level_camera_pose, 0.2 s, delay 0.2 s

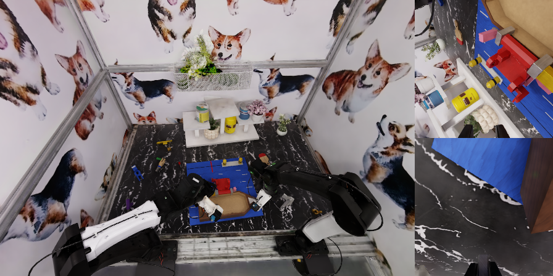R 281 810 354, 23 97 8, -64 9 76, 8. L 10 691 338, 59 59 55, -59 78 -21, 21. Camera 863, -1 75 66, 100 2 0
R570703338523597508436509576008 L502673334559559555441578479021

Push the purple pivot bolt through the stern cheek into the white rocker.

R564693340494600508451491587000 L502673334559559555441578479020
